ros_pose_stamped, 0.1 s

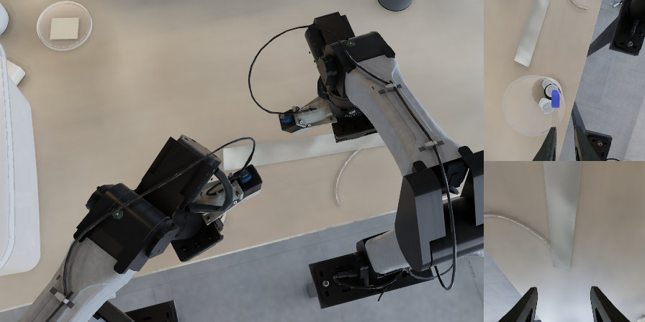R 255 -252 99, -3 -23 -97, 100 -7 -2, 53. L 132 29 198, 8 -34 -94, -97 -25 1, 20. Camera -13 14 978, 27 -7 -96, -25 -97 0
right_pose: {position: {x: 0.2550, y: -0.2516, z: 0.0995}, orientation: {x: 0.724, y: 0.679, z: -0.092, w: 0.074}}
right_gripper: {position: 0.0531}
left_pose: {position: {x: 0.1316, y: 0.0286, z: 0.1984}, orientation: {x: 0.779, y: -0.602, z: 0.136, w: 0.111}}
left_gripper: {position: 0.0199}

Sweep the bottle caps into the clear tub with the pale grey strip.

right_pose: {position: {x: 0.2567, y: -0.2516, z: 0.1026}, orientation: {x: 0.725, y: 0.679, z: -0.089, w: 0.076}}
right_gripper: {position: 0.0541}
left_pose: {position: {x: 0.1341, y: 0.0285, z: 0.1997}, orientation: {x: 0.778, y: -0.603, z: 0.136, w: 0.109}}
left_gripper: {position: 0.0206}
